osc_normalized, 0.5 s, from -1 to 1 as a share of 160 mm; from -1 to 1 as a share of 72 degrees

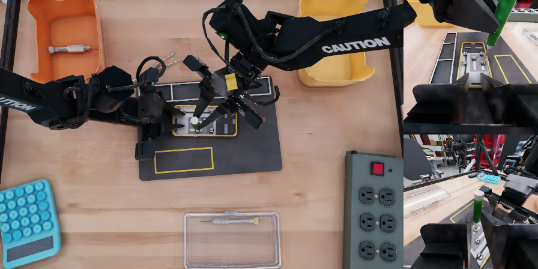R 36 4 84, -66 64 -39, 70 72 1, 14. L 55 49 15, -2 -82 -56, -100 2 0, 21. Camera -110 -5 699, 19 1 -98, 0 -100 -1

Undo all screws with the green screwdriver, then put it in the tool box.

[0.040, -0.004, 0.044, -0.006, 0.010, -0.248, 1.00, 0.001, -0.002, 0.000, 0.000, 0.000, 0.000, 0.49]
